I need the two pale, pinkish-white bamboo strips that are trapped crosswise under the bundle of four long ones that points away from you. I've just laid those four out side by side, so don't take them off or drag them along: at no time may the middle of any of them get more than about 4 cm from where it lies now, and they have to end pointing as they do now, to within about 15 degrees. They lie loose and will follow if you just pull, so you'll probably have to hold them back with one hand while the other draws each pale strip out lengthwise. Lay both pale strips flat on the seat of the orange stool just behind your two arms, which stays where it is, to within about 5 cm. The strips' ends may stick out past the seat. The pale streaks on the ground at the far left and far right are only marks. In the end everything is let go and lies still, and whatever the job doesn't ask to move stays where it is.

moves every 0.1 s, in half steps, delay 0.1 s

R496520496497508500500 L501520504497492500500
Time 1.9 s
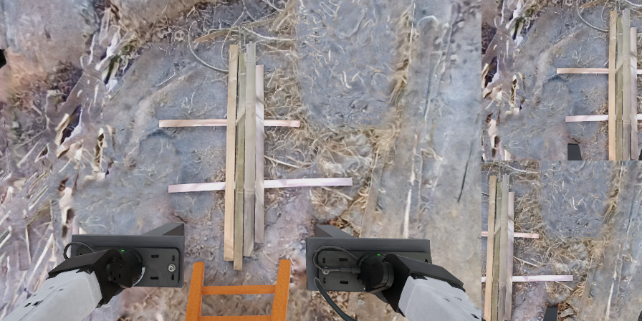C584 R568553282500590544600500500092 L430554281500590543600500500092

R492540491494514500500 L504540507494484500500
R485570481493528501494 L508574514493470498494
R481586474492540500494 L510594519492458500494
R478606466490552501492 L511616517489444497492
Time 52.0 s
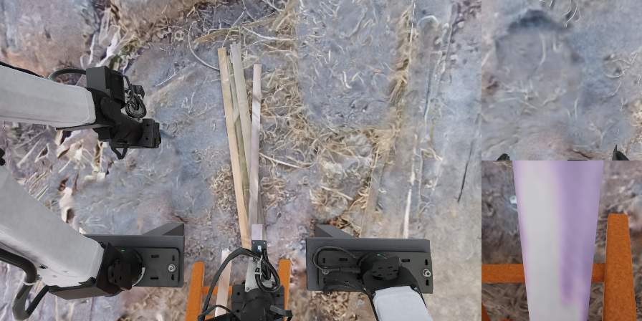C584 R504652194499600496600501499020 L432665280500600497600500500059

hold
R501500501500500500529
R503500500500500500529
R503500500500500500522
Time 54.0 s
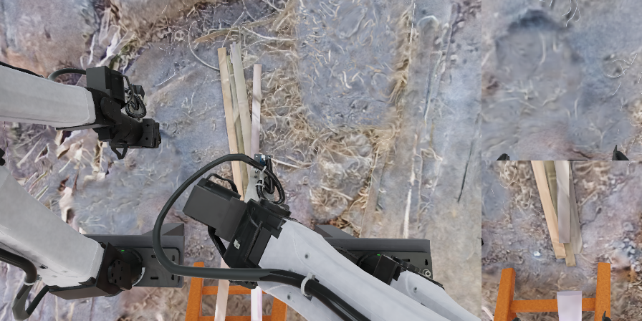C584 R503632235498600495600502496047 L432665280500600497600500500059

R501498507499492501500
R503498506
R503498506
R501498504
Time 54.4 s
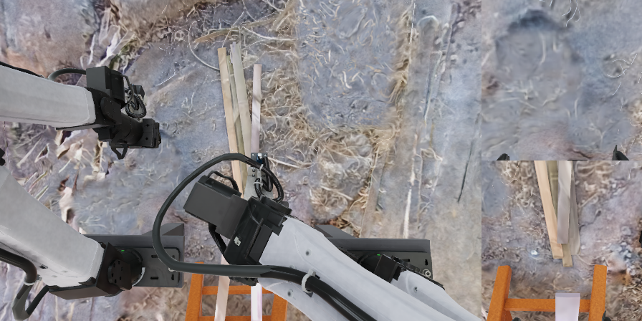C584 R504632235498600495600502499047 L432665280500600497600500500059

hold
hold
hold
hold
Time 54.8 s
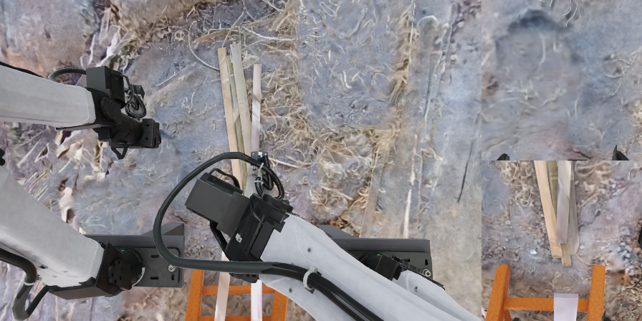C584 R504632236498600495600502500047 L432665280500600497600500500059

hold
hold
hold
hold
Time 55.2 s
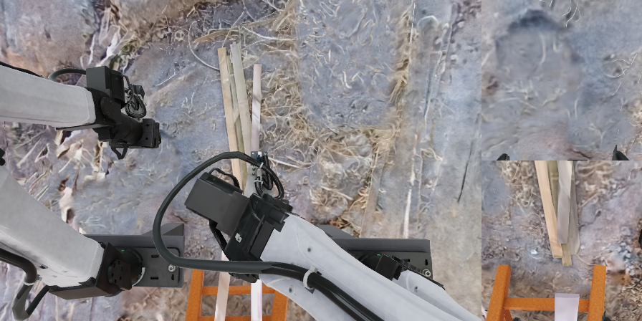C584 R504632236498600495600502500047 L432665280500600497600500500059

hold
hold
hold
hold
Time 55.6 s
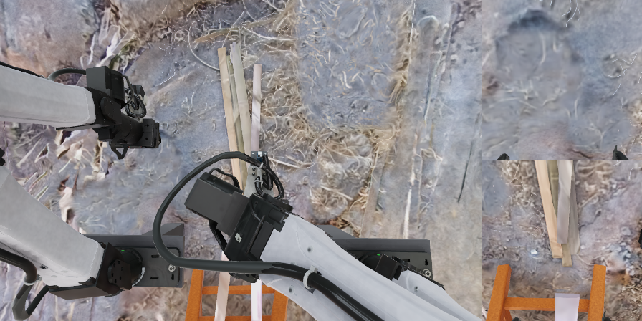C584 R504632236498600495600502500047 L432665280500600497600500500059

hold
hold
hold
hold
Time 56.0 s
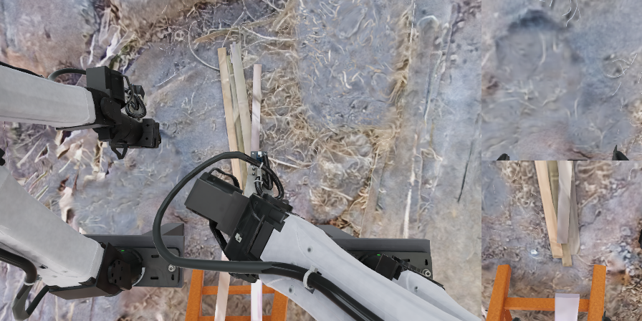C584 R504632236498600495600502500047 L432665280500600497600500500059

done
